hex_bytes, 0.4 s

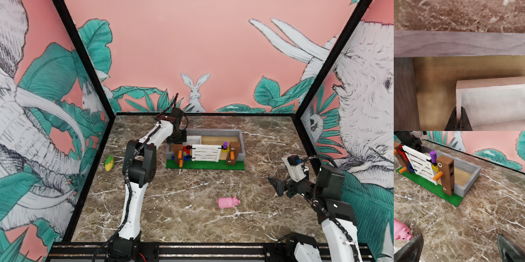R 323 685 350, -43 51 74, 86 -1 51, 91. L -85 844 616, 15 95 28, 99 -15 -1, 4. Camera 884, 0 77 64, 100 -1 0

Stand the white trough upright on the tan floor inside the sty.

8008008008008008000007FD80A800800800800FFF
